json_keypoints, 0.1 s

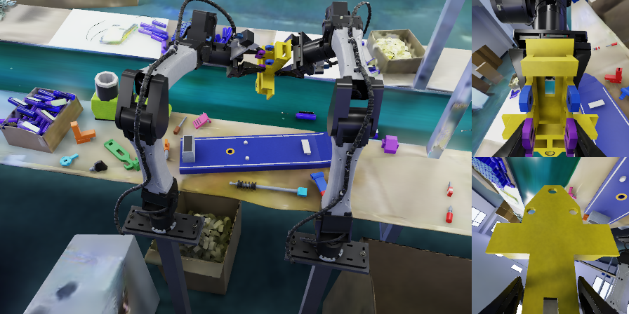R 389 -26 291, 14 85 -51, -86 -15 -48, 64. L 374 22 299, 31 -91 -27, -87 -16 -46, 49. Camera -579 -89 970, 66 12 -74, 19 -98 0
{"right": {"points": [372.1, -128.2, 352.2, 424.7, -19.9, 311.4, 352.4, -32.4, 271.0]}, "left": {"points": [337.1, 131.7, 331.1, 344.0, 16.6, 283.1, 404.2, 27.6, 314.8]}}

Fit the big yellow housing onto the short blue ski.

{"right": {"points": [372.3, -128.1, 350.1, 424.5, -19.9, 308.7, 352.0, -32.4, 269.0]}, "left": {"points": [336.6, 132.0, 334.8, 361.8, 19.9, 297.7, 384.3, 23.9, 310.0]}}
